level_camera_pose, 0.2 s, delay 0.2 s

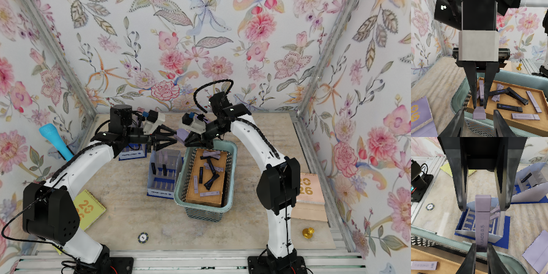R -71 634 487, -83 55 -8, -9 1 100, 13. L -118 595 484, 97 20 10, 11 -2 -99, 34. Camera 884, -1 78 63, 100 1 0
R482658372417555492491501600013 L470649371597520510511498401034

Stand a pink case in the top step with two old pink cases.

R483658371417555492491502600007 L471648370598520509510498400034
